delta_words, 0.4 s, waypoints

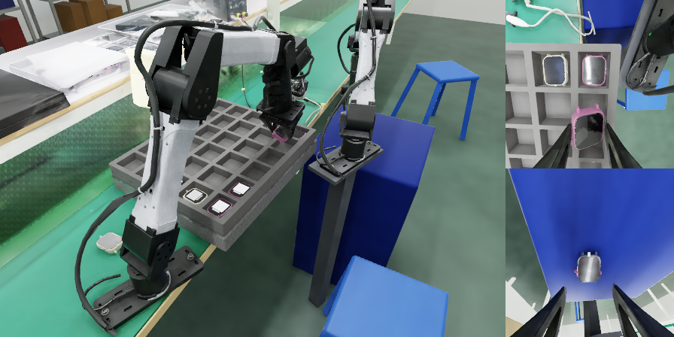R 370 609 1103, 2 97 -24, 94 -10 -33, 60. L 74 465 735, 13 96 24, 83 2 -56, 43. Camera 581, 0 62 78, 100 0 0

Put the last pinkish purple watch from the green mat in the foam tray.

R right 0 close 1 L right 6 down 6 near 2 tipnear 1 tipright 1 close 11
